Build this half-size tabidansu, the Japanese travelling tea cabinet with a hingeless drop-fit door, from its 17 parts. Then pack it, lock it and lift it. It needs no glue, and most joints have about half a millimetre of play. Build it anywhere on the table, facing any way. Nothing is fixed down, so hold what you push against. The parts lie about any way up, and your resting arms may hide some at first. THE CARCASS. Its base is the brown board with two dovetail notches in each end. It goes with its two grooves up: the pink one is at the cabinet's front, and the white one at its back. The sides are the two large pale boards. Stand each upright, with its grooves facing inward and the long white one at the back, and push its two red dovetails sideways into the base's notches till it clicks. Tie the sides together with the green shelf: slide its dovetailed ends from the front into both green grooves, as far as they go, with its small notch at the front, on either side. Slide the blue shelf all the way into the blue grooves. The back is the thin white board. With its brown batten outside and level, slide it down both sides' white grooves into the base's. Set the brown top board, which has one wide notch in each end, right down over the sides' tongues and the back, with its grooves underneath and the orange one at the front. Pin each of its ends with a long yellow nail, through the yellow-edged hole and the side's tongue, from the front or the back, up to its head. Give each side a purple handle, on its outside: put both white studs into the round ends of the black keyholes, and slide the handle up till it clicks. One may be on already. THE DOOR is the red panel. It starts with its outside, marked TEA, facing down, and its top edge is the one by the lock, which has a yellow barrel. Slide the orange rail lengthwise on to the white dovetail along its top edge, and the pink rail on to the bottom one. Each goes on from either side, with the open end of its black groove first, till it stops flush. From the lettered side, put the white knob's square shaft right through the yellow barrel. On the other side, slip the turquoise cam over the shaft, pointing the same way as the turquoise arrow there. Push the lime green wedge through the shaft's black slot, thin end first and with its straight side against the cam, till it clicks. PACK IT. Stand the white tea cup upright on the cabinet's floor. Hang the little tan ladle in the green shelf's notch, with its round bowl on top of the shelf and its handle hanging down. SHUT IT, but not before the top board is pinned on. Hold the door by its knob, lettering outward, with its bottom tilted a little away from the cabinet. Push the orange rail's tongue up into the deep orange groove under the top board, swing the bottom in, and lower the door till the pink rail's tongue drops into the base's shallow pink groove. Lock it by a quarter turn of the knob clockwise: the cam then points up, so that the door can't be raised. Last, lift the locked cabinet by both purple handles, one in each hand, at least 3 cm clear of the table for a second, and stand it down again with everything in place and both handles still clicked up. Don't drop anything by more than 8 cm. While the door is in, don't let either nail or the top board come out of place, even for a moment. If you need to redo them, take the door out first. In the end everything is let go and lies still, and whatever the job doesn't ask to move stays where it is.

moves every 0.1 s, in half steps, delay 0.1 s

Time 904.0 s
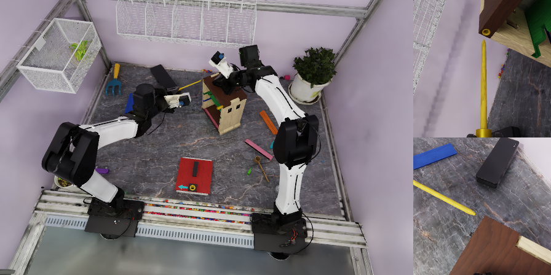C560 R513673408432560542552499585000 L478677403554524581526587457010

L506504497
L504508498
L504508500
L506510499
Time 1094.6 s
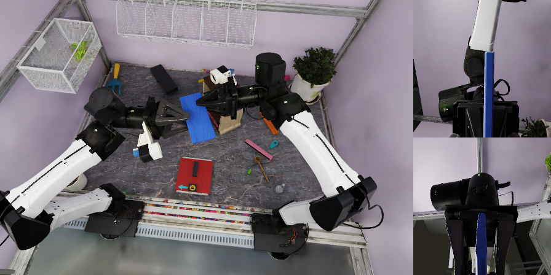C560 R498621339401509487510599497006 L495620326598488486511599496032

L508506503
L504506502
L500504500
L500504500
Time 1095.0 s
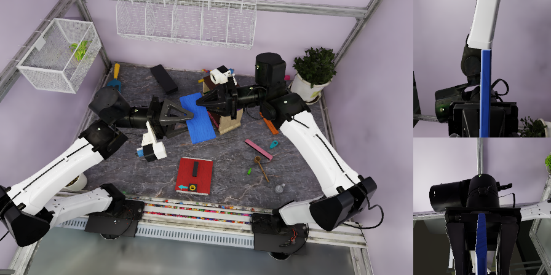C560 R498621339401509487510599497006 L497620327599489487511599495032

L500504498
L500504498
hold
hold
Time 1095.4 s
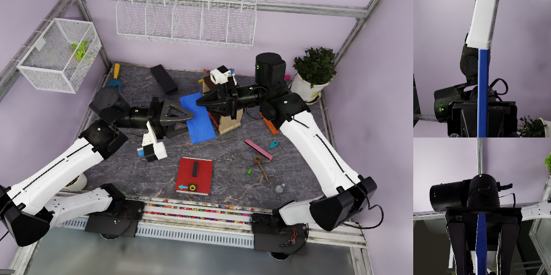C560 R498621339401509487510599497006 L497621327599489487510599496032

L498500498502500500468
L498500498502500500468
L498498498500500500487
hold
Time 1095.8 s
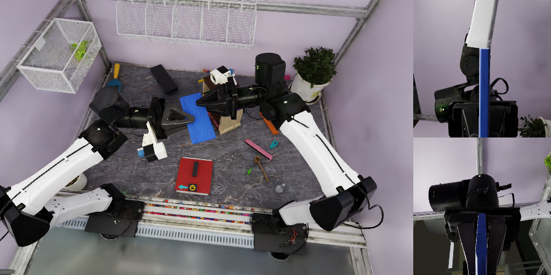C560 R498621339401509487510599497006 L497621327599489488510599497005

L500502498500502500495
L500502498500502500495
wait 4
R500498500502500500530
R500498500502500500530
R500498500502500500522
hold
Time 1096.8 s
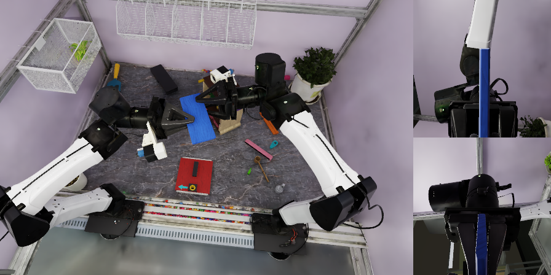C560 R498621339401509487510599497034 L497621327599489487510599496006

hold
hold
hold
hold
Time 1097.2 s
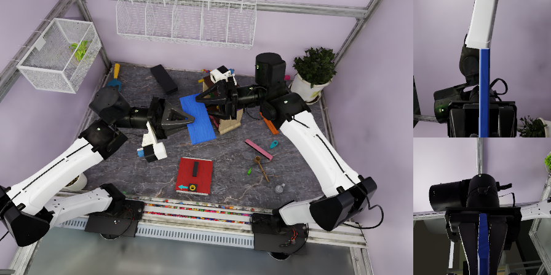C560 R498621339401510487510599497035 L497621327599489487510599497006

hold
hold
hold
hold
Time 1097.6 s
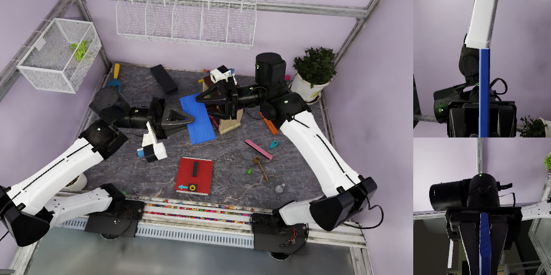C560 R498621339401510487510599498035 L497621327599489487510599497006

R508504501498498500500
R516504500
R526506497498494498500
R529508493498492498500
R534510496500496496500
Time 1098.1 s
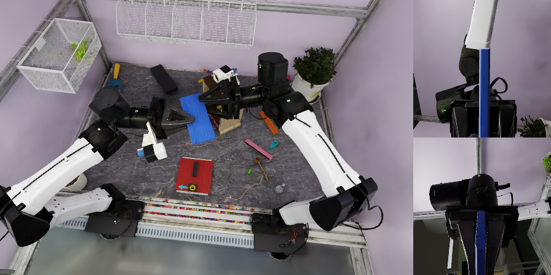C560 R501621339401510487510599498035 L497621327599489487510599497006

R535522506501502494500
R536530518509510489500
R535534526519516486500
R532536531526518483500 L500518514504500500495
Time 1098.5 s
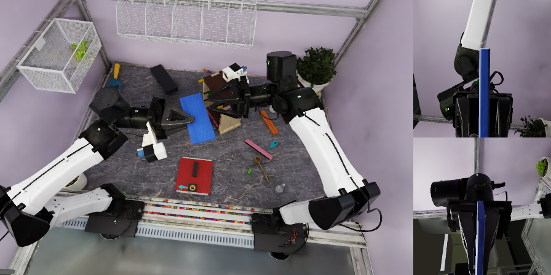C560 R507621340401513491513599503035 L497621327599489487510599497006

R528540535532518480500 L501534526508498497495
R524536532536516478465 L503556542514498496495
R519534530538516478465 L504560552519496494495
R515532526532512480486 L503546546521498494495
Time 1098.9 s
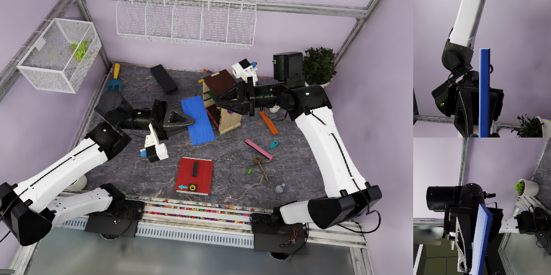C560 R511624344402521502521596519007 L497628330599490487510599498006

R515532526530512481500 L501542542521496494495
R515528524530510483500 L499538540521496494495
R515524523530510483500 L497546545519494494495
R515524523532508480500 L500558552514494496495
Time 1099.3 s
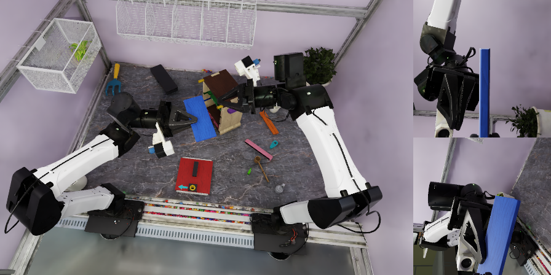C560 R513627347405529510531589533000 L498638338599490489510599501006

R517524524534508478500 L500562554514492498495
R517522522532508478500 L499552548514492498495
R517520522532506478500 L499550548514492498495
R517522524532506478500 L500554550514492496495
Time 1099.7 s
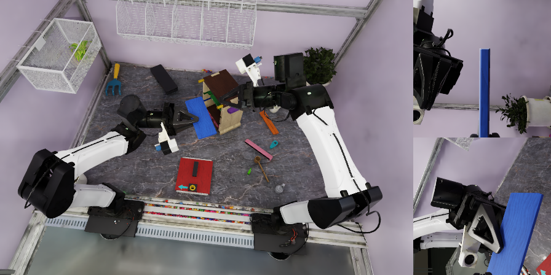C560 R514630350408535518540580545000 L499650347599491493509600502006

R515522524532506478500 L500560554514492498495
R515522526532504476500 L500564556512490499495
R515524526532504476500 L500558554514490498495
R513524527530502477500 L500558556512490499495
